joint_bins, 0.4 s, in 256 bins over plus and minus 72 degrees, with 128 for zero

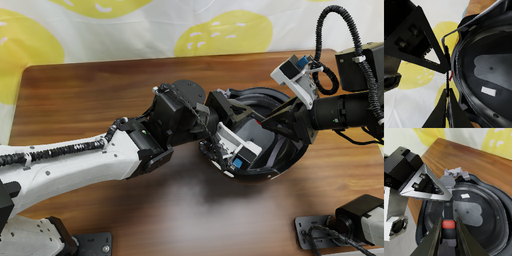R joints 21 57 49 -45 -33 -9, 207 -135 194, 27 69 -68, 71 -62 -35, 27. L joints -55 90 46 26 14 86, 232 -91 187, 33 -90 -29, -24 22 -94, 5. Camera -31 60 674, 43 -7 -90, -8 -100 4

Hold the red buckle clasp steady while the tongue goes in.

128 128 128 128 128 128 0 128 128 128 128 128 128 0
